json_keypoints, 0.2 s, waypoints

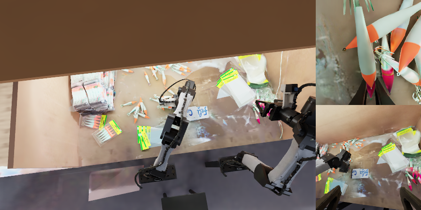R 232 -254 414, 72 20 -66, 1 -96 -28, 93. L 368 87 14, 4 29 -95, 99 -13 0, 14. Camera 37 226 1239, 28 -4 -96, -13 -99 0
{"right": {"points": [145.9, -278.0, 493.3, 232.0, -199.5, 429.8, 232.9, -307.9, 397.6]}, "left": {"points": [362.9, 51.3, 128.8, 384.5, 84.4, 14.2, 350.8, 89.0, 14.2]}}

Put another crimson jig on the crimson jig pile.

{"right": {"points": [146.1, -278.0, 493.3, 232.0, -199.2, 430.0, 233.1, -307.7, 397.7]}, "left": {"points": [351.2, 46.0, 130.0, 367.2, 79.7, 15.4, 343.7, 83.0, 15.5]}}
